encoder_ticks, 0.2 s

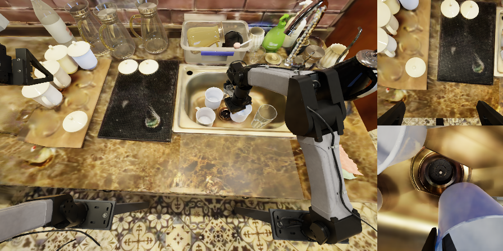R joints 20 149 113 -54 2 -3, 448 -190 82, -1 -3 -100, 38 -93 3, 8. L joints 9 78 98 -82 6 4, 289 379 469, 46 -3 -89, 4 -100 5, 92. Camera 56 0 734, 43 3 -90, 4 -100 -2
2278,3746,3335,1432,2071,2018,8,2146,2939,3160,1113,2120,2094,92

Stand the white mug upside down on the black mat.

2291,3616,3290,1426,2051,2044,0,2097,2980,3149,1150,2152,1990,92
